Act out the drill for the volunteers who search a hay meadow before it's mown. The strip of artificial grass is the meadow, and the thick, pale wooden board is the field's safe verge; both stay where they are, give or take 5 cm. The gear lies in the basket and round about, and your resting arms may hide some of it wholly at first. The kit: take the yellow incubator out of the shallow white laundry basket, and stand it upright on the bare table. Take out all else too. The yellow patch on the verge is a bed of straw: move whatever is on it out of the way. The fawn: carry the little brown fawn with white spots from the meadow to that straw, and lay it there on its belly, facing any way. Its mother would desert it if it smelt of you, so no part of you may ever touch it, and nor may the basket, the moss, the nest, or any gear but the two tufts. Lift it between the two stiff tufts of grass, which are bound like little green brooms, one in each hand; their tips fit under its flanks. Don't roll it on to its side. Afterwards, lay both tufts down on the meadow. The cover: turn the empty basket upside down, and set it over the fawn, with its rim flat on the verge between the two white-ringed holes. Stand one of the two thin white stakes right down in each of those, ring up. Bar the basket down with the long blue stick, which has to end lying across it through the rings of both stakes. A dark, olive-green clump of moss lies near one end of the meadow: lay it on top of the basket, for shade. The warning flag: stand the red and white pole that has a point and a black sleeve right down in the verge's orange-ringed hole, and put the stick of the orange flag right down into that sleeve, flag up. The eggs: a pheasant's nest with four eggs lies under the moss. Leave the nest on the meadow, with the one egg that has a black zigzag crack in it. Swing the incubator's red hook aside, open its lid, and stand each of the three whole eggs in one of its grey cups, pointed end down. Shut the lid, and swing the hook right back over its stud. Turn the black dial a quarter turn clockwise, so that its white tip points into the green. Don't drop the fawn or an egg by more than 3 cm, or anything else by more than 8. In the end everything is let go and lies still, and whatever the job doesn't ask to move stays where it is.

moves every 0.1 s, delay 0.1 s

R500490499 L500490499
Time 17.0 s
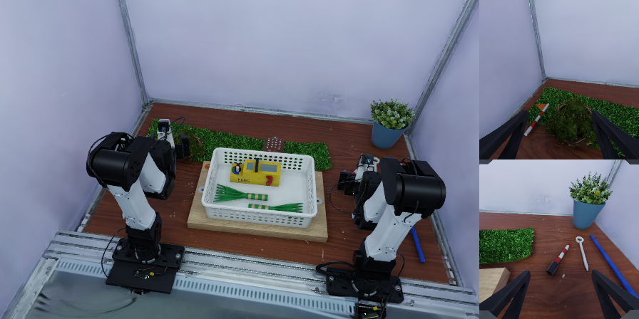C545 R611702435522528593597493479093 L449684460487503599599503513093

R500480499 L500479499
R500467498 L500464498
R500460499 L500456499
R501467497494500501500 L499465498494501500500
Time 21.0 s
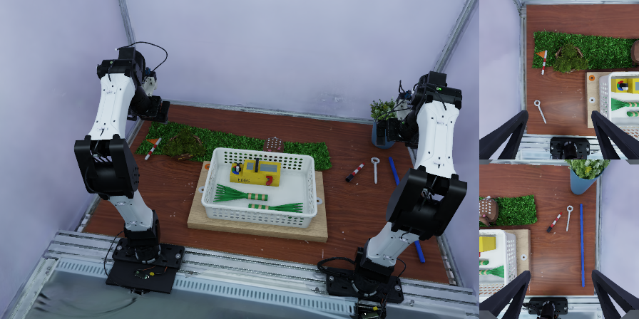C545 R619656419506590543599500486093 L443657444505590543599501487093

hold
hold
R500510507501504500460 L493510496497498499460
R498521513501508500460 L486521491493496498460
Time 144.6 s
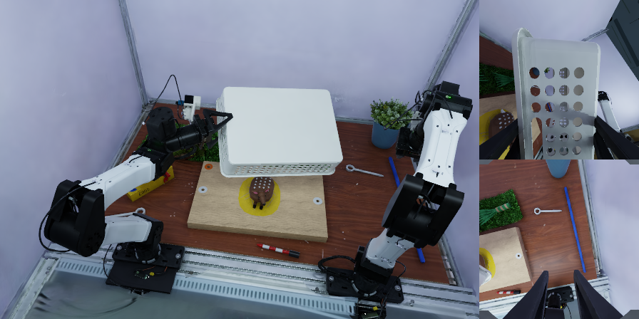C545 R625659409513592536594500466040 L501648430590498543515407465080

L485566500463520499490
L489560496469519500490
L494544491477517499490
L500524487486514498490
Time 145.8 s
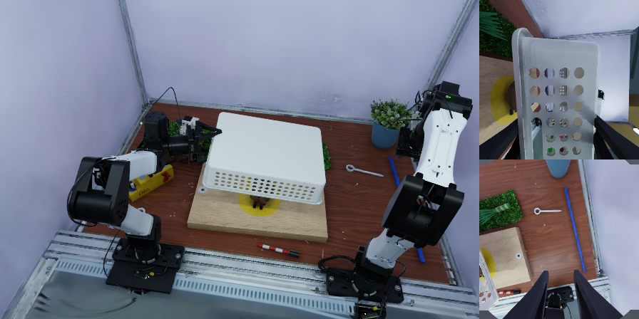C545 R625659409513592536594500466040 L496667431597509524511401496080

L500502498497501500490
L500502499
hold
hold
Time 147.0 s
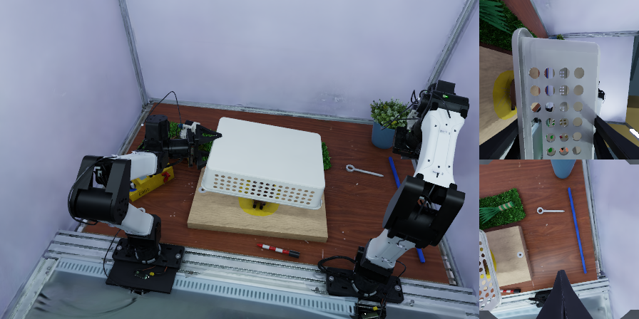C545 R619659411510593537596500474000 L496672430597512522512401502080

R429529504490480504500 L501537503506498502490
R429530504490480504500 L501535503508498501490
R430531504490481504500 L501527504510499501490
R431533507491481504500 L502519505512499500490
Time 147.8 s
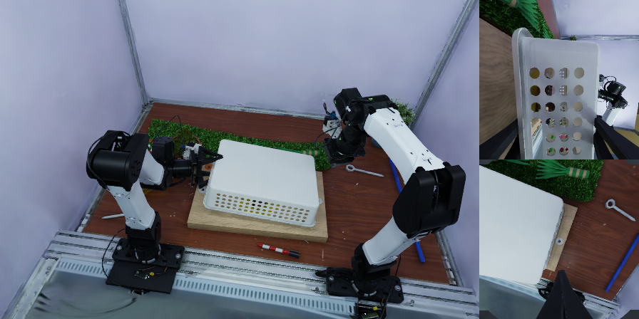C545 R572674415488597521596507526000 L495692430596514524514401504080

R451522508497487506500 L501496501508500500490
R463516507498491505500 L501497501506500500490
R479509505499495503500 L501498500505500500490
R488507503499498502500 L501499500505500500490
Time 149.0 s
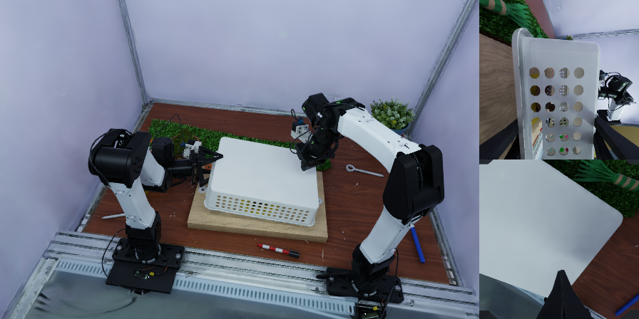C545 R558680418480597516592513538000 L496691430596512525513401497080

R501501499
R501502499
R501502499
R501501499
R501502499
R501501499
R501501499
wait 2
R500505499 L501503499499501500490
R500510499 L502506498
R500514500 L502508497498501500490
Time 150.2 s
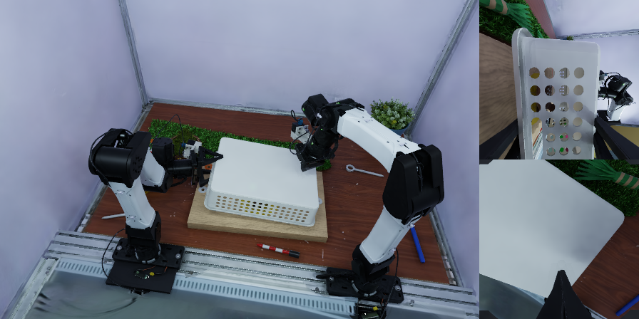C545 R558682417480597515592513538000 L496692430596513524513401498080

R499514502 L502508497
R498512504 L501506499
R498512504 L501504500
R498510504503500501500 L500501500501500500514
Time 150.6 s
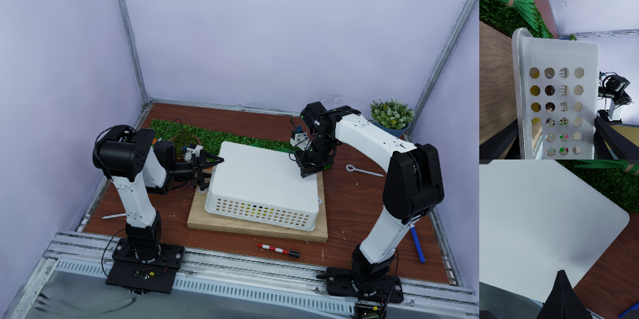C545 R558688416481597514592513538000 L496695430596513523513401498080

R498509504503500501500 L500499500500500500513
R498504505503500501500 L501497500499500500512
R498500505503500501500 L501496500
R498497504 L501501500499500501500
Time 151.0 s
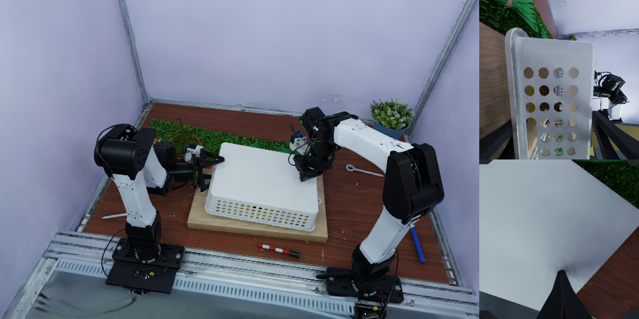C545 R558691417481597514592513538000 L497695429597512523513401499093

R499497503 L501505500500500502500
R499501501 L501511501
R499504501 L501515501500499503500
R500507500 L500517501501499504500
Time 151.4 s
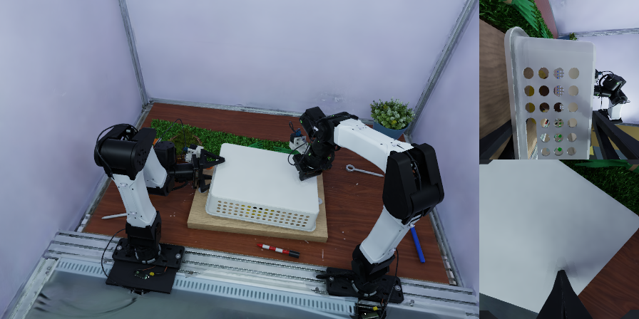C545 R558691417480597515592513538000 L497697429597514522514401501093

R500508501 L500514501503499504500
R499508502 L500509502503499503500
R500511501 L500506502502499502500
R500510501 L495502502
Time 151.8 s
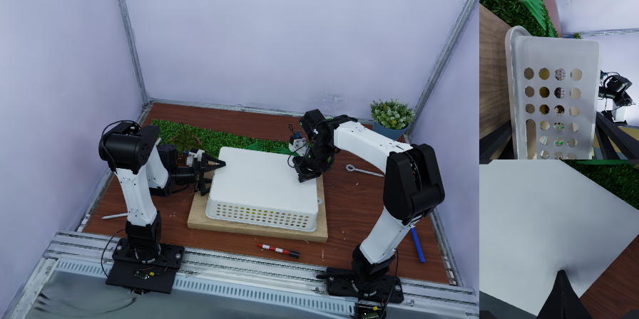C545 R557692417479596516591514538000 L497700429596516522516401501093

R500509501 L490500502503499502500
R501509501 L486499503
R502509500 L483497502
R503509499 L482497502502501502500
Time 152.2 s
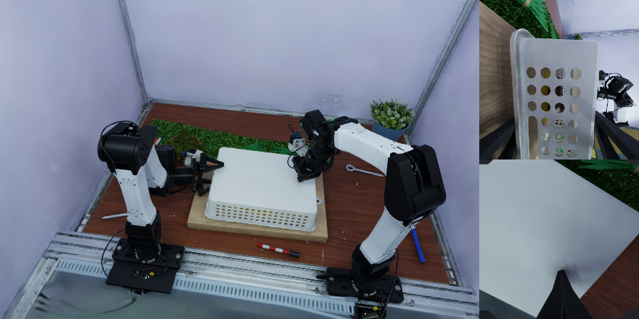C545 R557692418477596518591514539000 L494700429596517524517402500093

R503509498498500498500 L482497502502502502500
R504509497497500498500 L488497501501502502500
R505509497497500497500 L489498499501502503500
R505509496497500497500 L490498498501502503500
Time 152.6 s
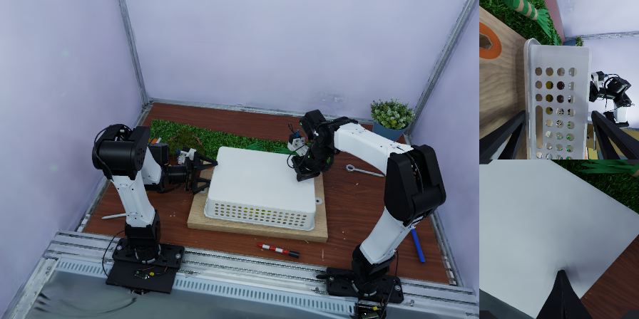C545 R556693418476595519591515539000 L490700430595520524520402500093

R505509496497500497500 L489497499502502503500
R505508496497501497500 L491497499502502503500
R505507496497501497500 L491496499502503502500
R504505496497500497500 L491498497500503503500
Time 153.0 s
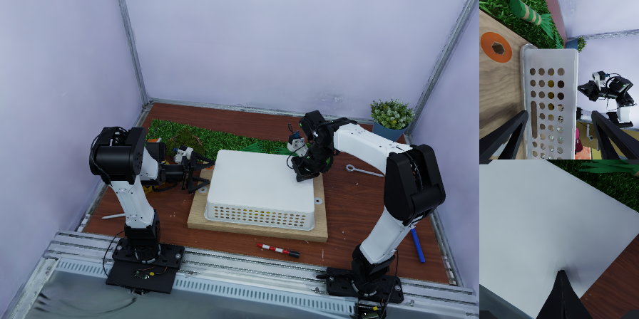C545 R556693418476595519591515539000 L487699431594522525524403496093

R505505497497500497500 L490501496498502503500
R505505497497500497500 L493501494497502502500
R505505497497501497500 L496501493497502501500
R504505496497500497500 L498500493
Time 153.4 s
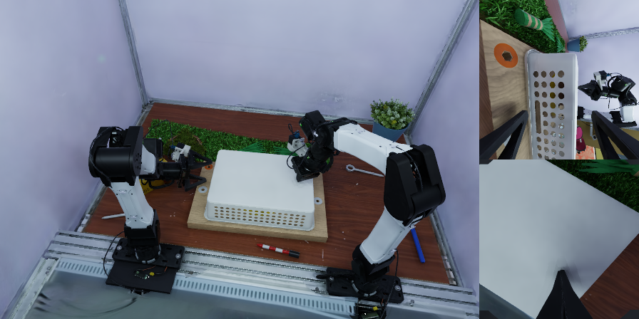C545 R556693418476595519591515539000 L485700432594525524527404496093

R504505496497500497500 L498498495
R504505496497500497500 L498497496
R505505497497501497500 L498496498
R505505497497501497500 L499497498
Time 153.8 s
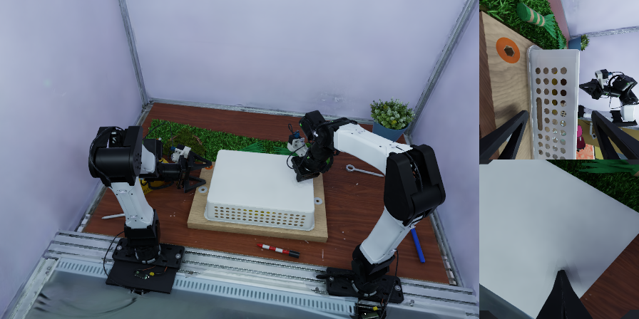C545 R556693418476595519591515539000 L484700431594525523527404497093

R505505497497500497500 L500498498
R505505497497500497500 L500500498
R504505497497500497500
R504505496497500497500
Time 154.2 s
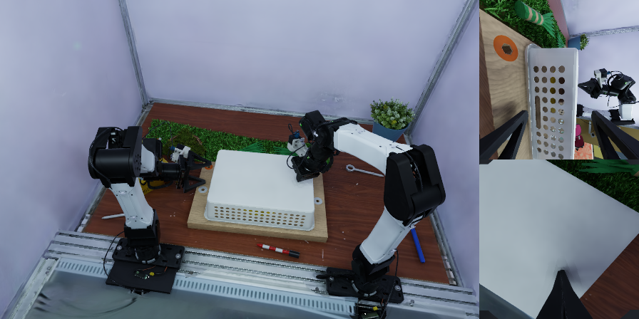C545 R556693418476595519591515539000 L484700430594525522526404498093

R504505496497500497500
R505505497497501497500
R505505497497501497500
R505494497497501497500 L498490501
R504483496497500497500 L497480501
R506471497497502497528 L495467501
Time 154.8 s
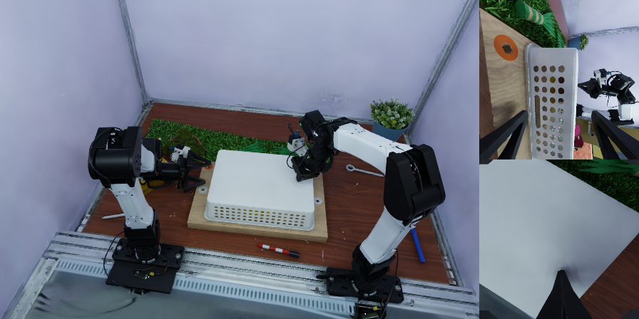C545 R556693418477596517591515539000 L484697431594525523526404497093

R507458498498503498528 L494462498
R515459509497515499519 L491472493492498503460
R525468516495526498500 L488484489485496505460
R537484520491537496500 L485501484477492509460
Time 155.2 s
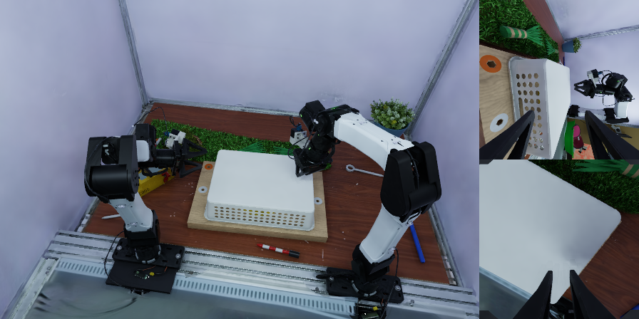C545 R560685420482597514595513529028 L481684433593525525527404495054

R541492521490542494500 L481513482472489512474
R540494522492545494500 L477521481469486516484
R540493524494546493500 L475523481468484518500
R541495524497547492500 L472524480466481520500
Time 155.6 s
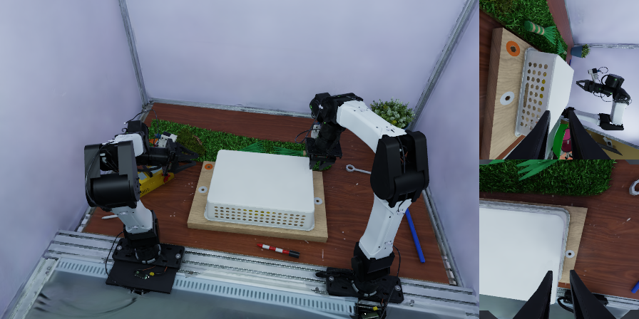C545 R573688427495600506599506486028 L475685429587541529536409520029

R542497525498548491500 L469524479464479521500
R542499525500549490500 L465525478462475523500
R542499527501549489500 L463526478461473524500
R543499527503549488500 L461527476462471525500
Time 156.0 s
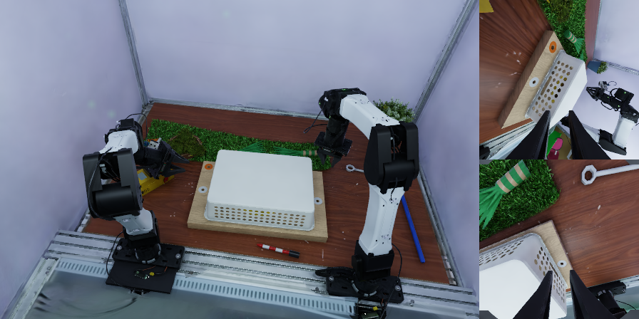C545 R585692435507600500582495443028 L466689425571564530545427551029

R543498527504548487500 L459527475463469526500
R544499526506548486500 L457526474465468527500
R545500526507548485500 L455525474467467529500
R545503525508548483500 L454523474470466530500
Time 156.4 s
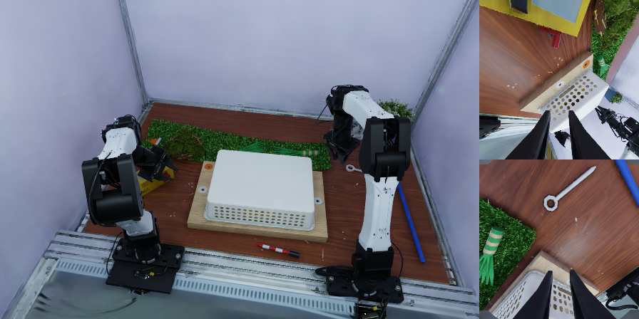C545 R597697444518598496547487412028 L456694420546585524540456581029

R546504525509548482500 L453522474472465532500
R546507525510548482500 L452520473475465534500
R546509524511547481500 L450518473478465536500
R542507520511542482500 L448517473481465538500
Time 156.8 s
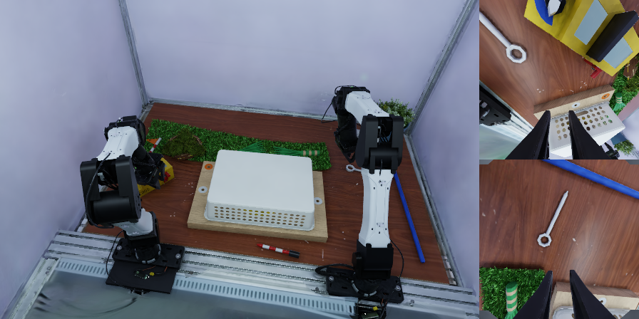C545 R610704453530595490501490401028 L446699415516598513522483596029

R537504516510536483500 L447517472483465540500
R525495508508524488500 L447518470485466540500
R516488503506515492500 L447519468487467541500
R510484499504508495500 L454514473490474536500
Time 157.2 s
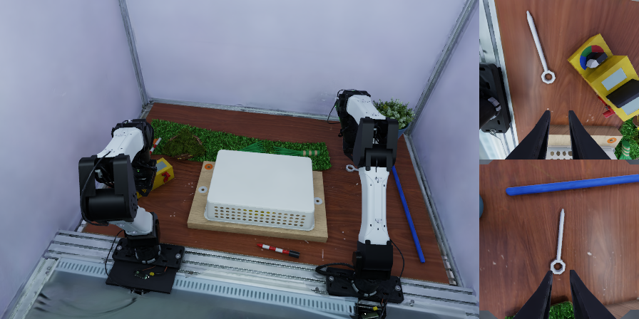C545 R617710457538592487473497404028 L434704410483599501495499600029

R507483499503504496500 L462508479494480530500
R507483500502503496500 L472503486496487522500
R507484500502502497500 L480501489497492516500
R506485500502501497500 L485501490496495512500
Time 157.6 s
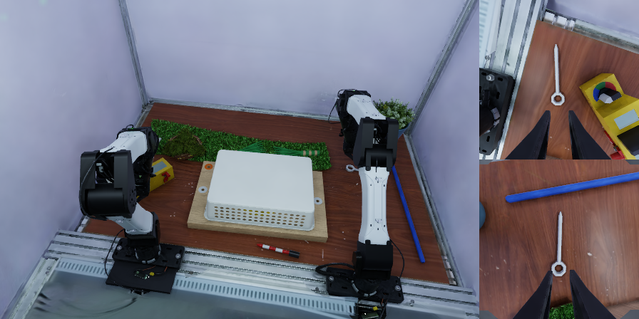C545 R618708457539591487470500405028 L428706408466594495481498598029

R504491498 L488501489495497510500
R502493498 L490502489495498509500
R500494499 L490502489494498508500
R500494500 L491501490495499507500
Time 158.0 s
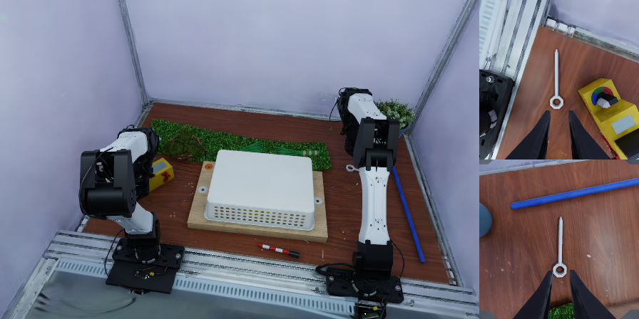C545 R619707457541590486470500405028 L427706407463593494479498598029

R500494501 L493499492496499505500
R499495501 L495499494497500504500
R499495501 L498499495
R499496501 L500500497
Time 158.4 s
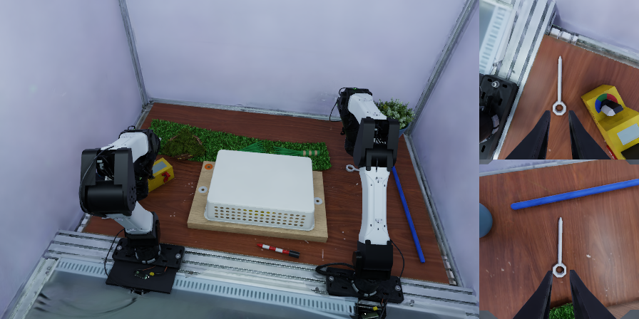C545 R619706457541590487470500405028 L425706405458590491478500598029

R499497501
R499500500
hold
hold
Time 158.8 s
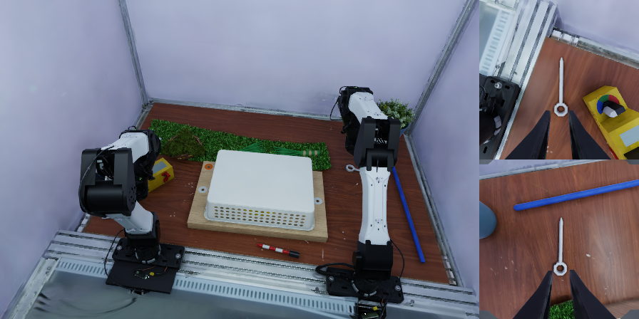C545 R619705457541590488470501405028 L425706405458590490478501598029

hold
R501510499 L498509500
R503519499499501501500 L496518500
R505527500 L494525501
R506528503 L493525506503501499500
R506529504 L493522510505502499500
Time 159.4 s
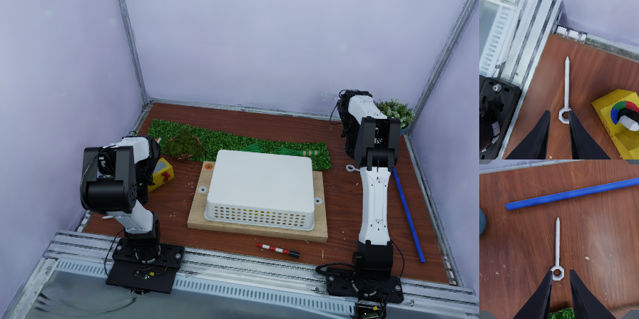C545 R620711454541590485469498405028 L424713402458590486477505597029

R505522506 L494516512505502499500
R504518508504500500500 L495513513505502500500
R503517507 L496511512504502500500
R503517505 L496510510504502500500
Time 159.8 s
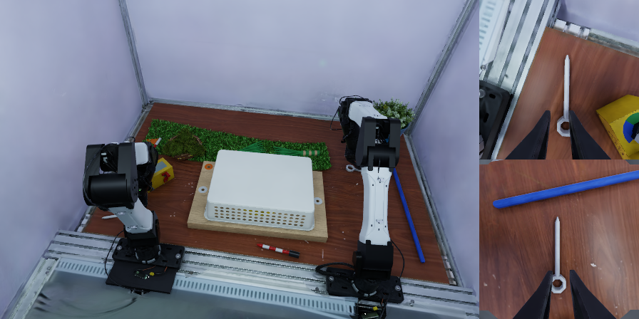C545 R621716454541590485468499405028 L423718403459590487478503597029

R503514505 L495509508504501500500
R503511505 L496506508503501500500
R503511504 L496506507503501500500
R503513503 L496507507503502500500
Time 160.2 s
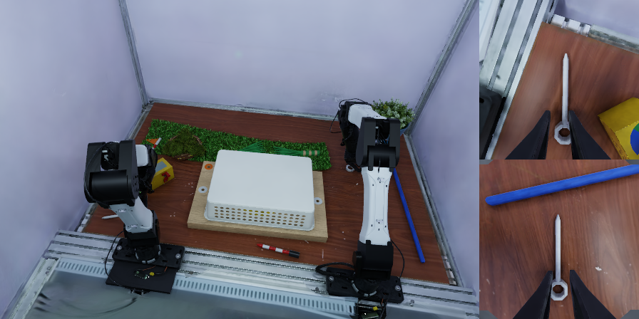C545 R622718455541590487468501405028 L422720403459590488478503597029

R503513502 L496507506503501500500
R503511502 L497505506
R503508503 L498502507
R502507502 L498500507
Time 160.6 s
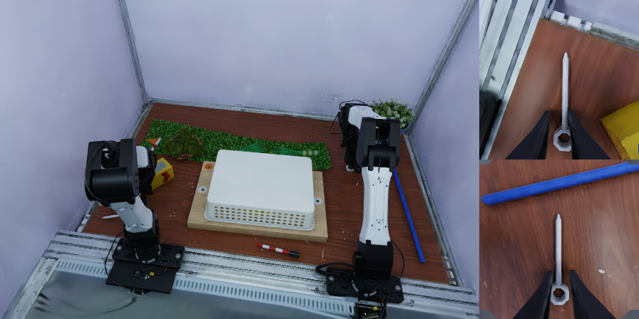C545 R622720455541590487467501406028 L422722403459590489478502597029

R502507501 L498500506
R501507501 L498500506
R501506501 L498500505
R500505500 L499500504
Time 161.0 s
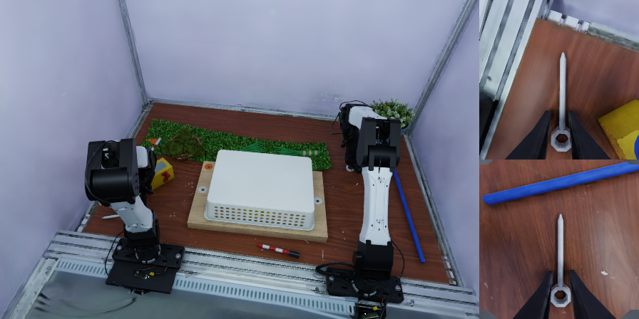C545 R622720456541590488468502405028 L421722404459590490478501598029

R500505499 L500500502
R500505499
R500504498
R500504498
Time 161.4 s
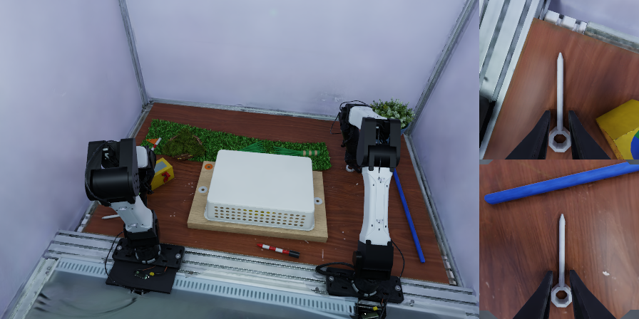C545 R623720456541591488468502405028 L421722405458590491479500598029

R500504498
R500504499
R500504499
R500503499
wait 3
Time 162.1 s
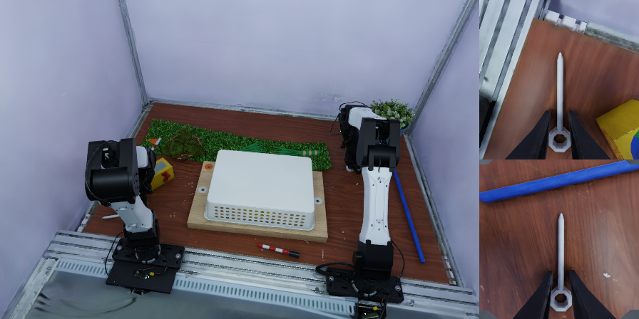C545 R623721455541590487468501405028 L421722405458590491479500598029

R499499500500500500473 L500500500500500500471
R499499500500500500473 L500500500500500500471
R499499500499500501490 L500500500500500500490
R499499500500500501494 L500500500500500500494
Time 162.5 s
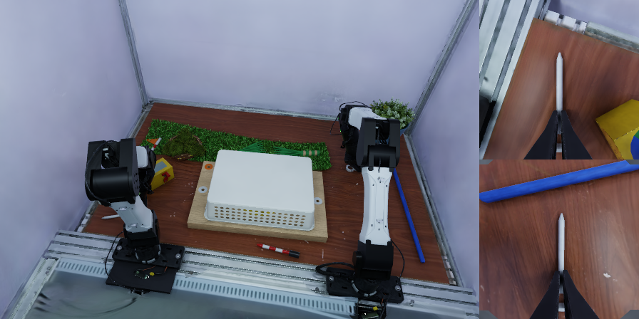C545 R623721455541590487468501405008 L421722405458590491479500598007

R500499500500500500494 L500500500500500500494
R499499500500500500494 L500500500500500500494
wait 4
R500489500 L500489500
R499479500 L500478500
R492465493501500508494 L511466503498502492494
R484456486502499516494 L521459505497504485494
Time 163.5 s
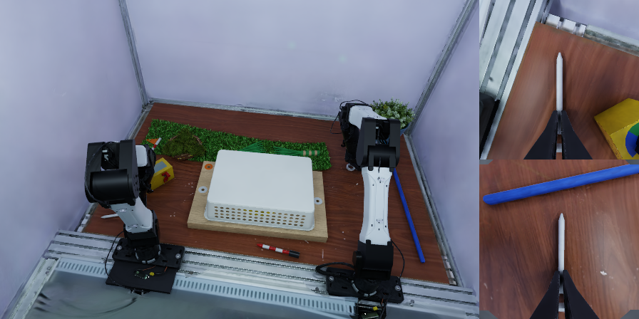C545 R622718456540591487468500405008 L421717406459591492479499598007

R470452473503498528494 L539462503493508473494
R461445467506497536494 L553468499490511464494
R453448461508495542494 L565476497489512457494
R448456462509494545494 L571480498489513453494
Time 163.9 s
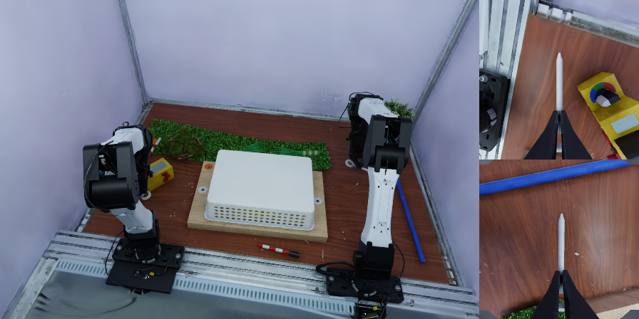C545 R615706446513599489470493405008 L432705411483598492487506599007

R445465463510494547494 L574481499491512451494
R443469465511494548494 L574478503494510450494
R443468467513494548494 L573472508497508450494
R443465470516494548494 L572467511499507449494
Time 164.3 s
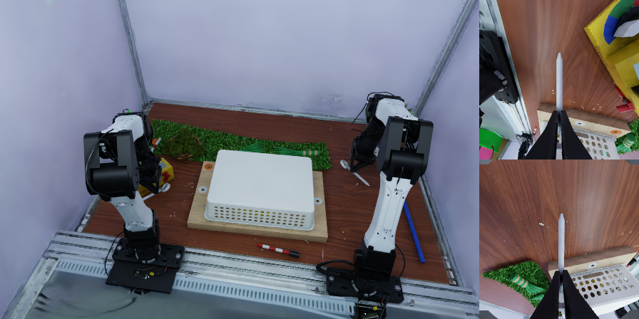C545 R602700432470595492477485404008 L450701413525596485502515599007

R443464471519495548494 L569463516501505449494
R444465472520496548494 L567461519502503448494
R445468473522498548494 L562465524504499448494
R447471475523499547494 L557469527505497447494
